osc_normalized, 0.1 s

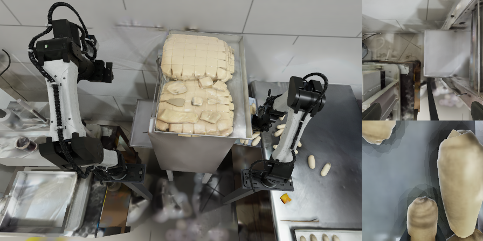R 314 -332 27, 4 26 -97, -24 -94 -26, 21. L 273 363 487, 45 2 -89, 1 -100 -2, 94. Camera -183 43 1047, 46 2 -89, 5 -100 0

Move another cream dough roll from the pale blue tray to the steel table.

[0.000, -0.017, 0.065, 0.008, 0.000, 0.000, 0.58, 0.000, 0.000, 0.000, 0.000, 0.000, 0.000, -1.00]
